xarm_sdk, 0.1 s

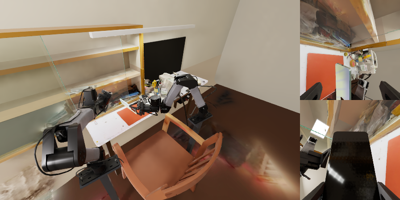R 254 89 122, 59 81 -6, 31 -29 -91, 79. L 309 230 225, 71 -62 -33, 0 -47 88, 90. Camera -402 326 689, 70 -42 -58, -51 -86 0
right.set_servo_cartesian([253.7, 88.5, 122.5, -93.7, -24.7, -34.6])
right.set_gripper_position(726)
left.set_servo_cartesian([308.8, 230.0, 224.8, 110.6, -19.3, 41.5])
left.set_gripper_position(827)

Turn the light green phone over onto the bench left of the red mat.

right.set_servo_cartesian([257.0, 105.3, 115.3, -97.8, -34.1, -27.4])
right.set_gripper_position(605)
left.set_servo_cartesian([289.8, 259.0, 204.9, 127.2, -20.8, 32.3])
left.set_gripper_position(835)
